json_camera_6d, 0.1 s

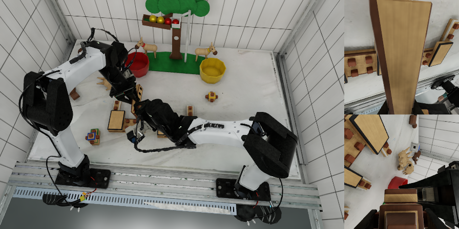R -119 -18 790, -63 -33 70, -44 -60 -67, 53. L -148 -54 828, 43 61 66, 90 -32 -29, 22. Camera 847, 1 -48 -88
{"right": {"position": [-0.119, -0.018, 0.790], "rotation": [-0.644, 0.729, -0.232, -0.436, -0.599, -0.671], "gripper": 0.053}, "left": {"position": [-0.148, -0.054, 0.828], "rotation": [-0.033, -0.720, 0.693, 0.900, -0.322, -0.292], "gripper": 0.022}}

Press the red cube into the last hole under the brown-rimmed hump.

{"right": {"position": [-0.117, -0.019, 0.790], "rotation": [-0.645, 0.730, -0.227, -0.440, -0.597, -0.671], "gripper": 0.012}, "left": {"position": [-0.150, -0.053, 0.830], "rotation": [-0.029, -0.719, 0.694, 0.904, -0.315, -0.288], "gripper": 0.000}}
